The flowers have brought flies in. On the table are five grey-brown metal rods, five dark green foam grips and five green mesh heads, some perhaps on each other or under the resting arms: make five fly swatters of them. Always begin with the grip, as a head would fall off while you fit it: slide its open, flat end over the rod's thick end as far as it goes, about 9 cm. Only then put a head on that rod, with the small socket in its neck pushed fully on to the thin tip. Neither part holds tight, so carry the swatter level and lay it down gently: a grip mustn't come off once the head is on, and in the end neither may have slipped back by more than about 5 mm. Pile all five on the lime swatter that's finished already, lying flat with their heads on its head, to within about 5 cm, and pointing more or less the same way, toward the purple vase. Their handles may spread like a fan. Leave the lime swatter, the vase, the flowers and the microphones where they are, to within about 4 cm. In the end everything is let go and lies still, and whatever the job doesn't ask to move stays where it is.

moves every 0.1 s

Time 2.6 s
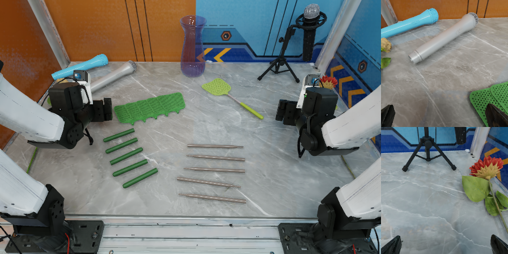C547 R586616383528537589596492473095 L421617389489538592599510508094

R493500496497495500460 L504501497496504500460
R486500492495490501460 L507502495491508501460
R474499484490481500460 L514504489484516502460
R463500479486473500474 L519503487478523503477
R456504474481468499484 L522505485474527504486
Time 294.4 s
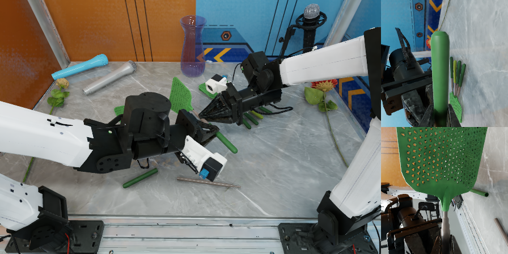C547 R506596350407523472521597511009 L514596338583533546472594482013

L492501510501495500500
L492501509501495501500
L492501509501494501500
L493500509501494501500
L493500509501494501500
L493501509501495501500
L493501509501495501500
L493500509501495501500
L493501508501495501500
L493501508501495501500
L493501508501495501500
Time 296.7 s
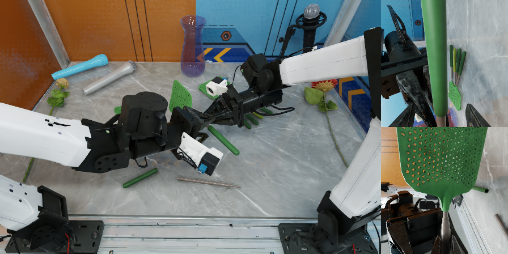C547 R507597349407524471522597510009 L511597342578533553472594482053

R499497504 L494494489499503499500
R499498503 L484492486
R499499502 L478493484
L471501483496496504479
L467507483494491508479
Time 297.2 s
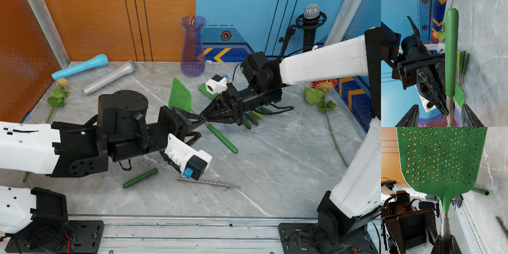C547 R506596350407524471521597511009 L505590335581530551475595483038

L466519490489481514488
L465530498484473520500
R507503508504498497492 L466536505481467523500
R514505516508496494492 L464530509481463521500
R527511530514493485492 L462528509480462519500
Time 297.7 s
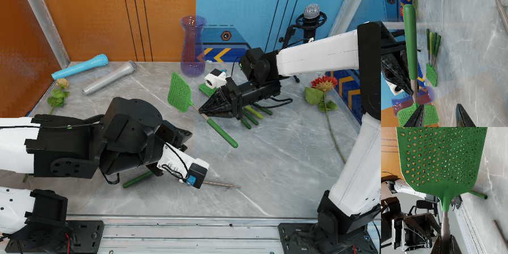C547 R507595355408526471522596517009 L496597331558555560464583458033

R541520534517491477492 L459529508479461518500
R550526533518489471492 L459527506478462516500
R554529528518487468492 L460526502478463514500
R556530526518487466492 L460525500478463512500
R557530528518487466492 L460524499477463511500
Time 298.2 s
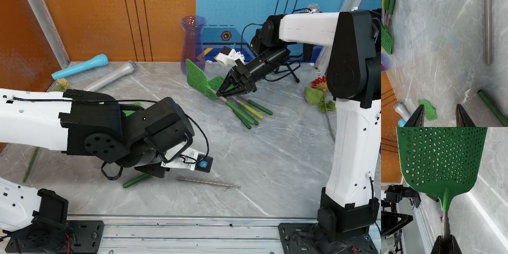C547 R521599376422559479545576547009 L486606332521579557475561425033

R558529532519489466492 L461524498476464508500
R560530536519490467492 L463523495474465506500
R561530539520491467492 L466522492474466504500
R561530542520492468492 L469522491473467502500
R561529544521492468492 L471521490473468499500
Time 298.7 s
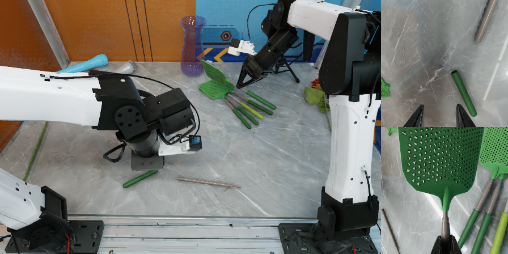C547 R539605394448585496560541569009 L475614332498594534510534407033

R561528549523493469492 L472521489473468498500
R554534549523494472492 L476519488475470496500
R547539549522495475492 L478519487476473495500
R531544537515496481492 L481517487479478496500
R518547525508497487492 L483517486482483498500
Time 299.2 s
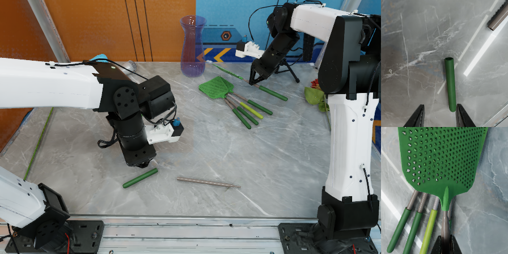C547 R553614410470594517562506578009 L467619331500600509545508411033

R510545514503498491492 L488512487487490500500
R505540509501499493492 L491509489491494502500
R502532506500499494492 L492507491493497503500
R500527506500500494492 L492507493495498504500
R497523505499500495492 L491507494495498504500
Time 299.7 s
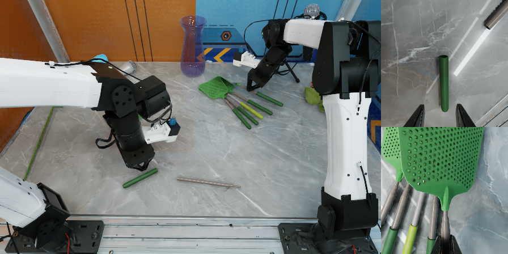C547 R553624415472594520561502579009 L467620330503600503549501413033

R495521504498500495492 L491507494496498505500
R495518505498501495492 L491506494496498504500
R495513507498501495492 L493503495497499503500
R499509505499502495492 L496501498
R502508502498502495492
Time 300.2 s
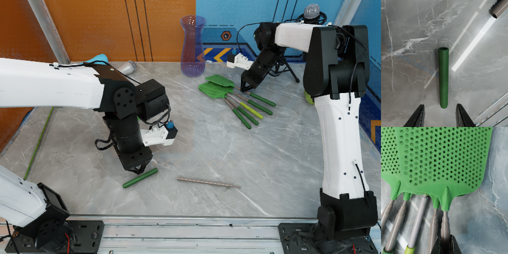C547 R549627418472594520560501580009 L465622328499600499551500414033

R506510497497502495492
R507509497497502495492
R507510496497501495492
R507510496497501495492
R506509496497501496492
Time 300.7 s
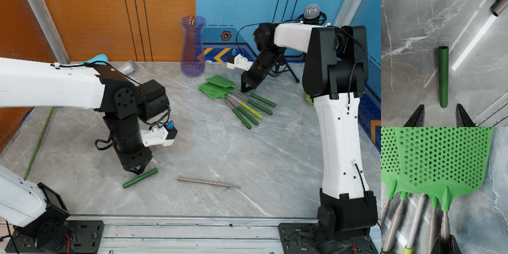C547 R549628418474595519561500579009 L464622328499600499551500414033

R504506497498501497492
R502503498
hold
hold
hold
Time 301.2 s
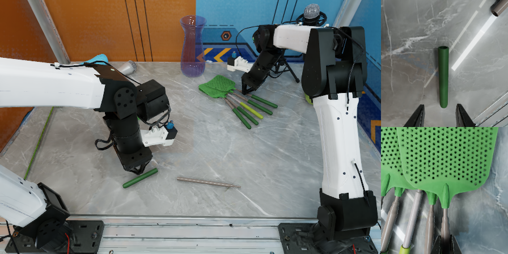C547 R550629417477596518562500579009 L464622328499600499551499414032

hold
R497500501
R496501502
R494502503
R494502505
R496502504
R498502503
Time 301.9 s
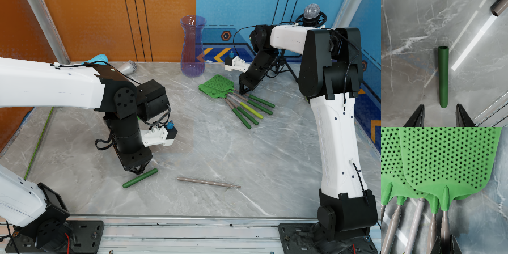C547 R548630418477595518562500579009 L464622328499600499551499414032

hold
hold
hold
R500500501500500500514
R500500501500500500508
R500500500500500500506
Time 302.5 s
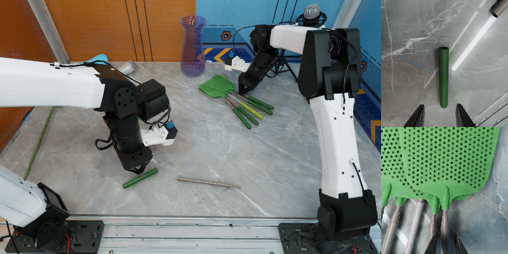C547 R548630418476595519562500579018 L465622328499600499551500414032

hold
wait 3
R501495499
R501489500
R500478500
R500470501
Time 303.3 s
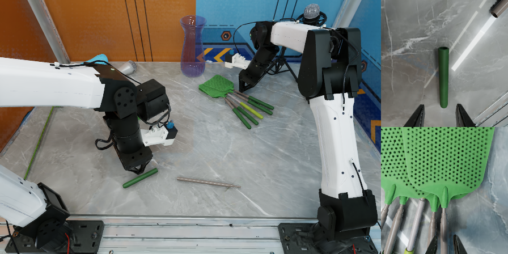C547 R548626419476595519562500579017 L465622328499600499551500414032

R499466494500502500513
R498466486498505500513
R492475462497517500508
R486472444499527499500
R481469434502535499500
